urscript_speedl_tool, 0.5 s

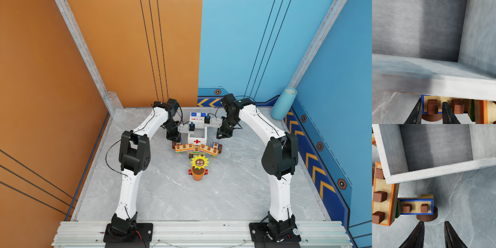R 164 735 549, -31 95 8, 24 0 97, 26. L -47 779 558, 30 95 0, 1 0 -100, 27. Camera 871, -1 76 65, 100 1 0

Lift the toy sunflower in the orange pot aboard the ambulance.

speedl(in_tool([0.000, 0.000, 0.000, 0.00, 0.00, 0.00]), a=5) # right
rq_move(181) # right
speedl(in_tool([0.000, 0.000, -0.053, 0.00, 0.00, 0.00]), a=5) # left
rq_move(182) # left
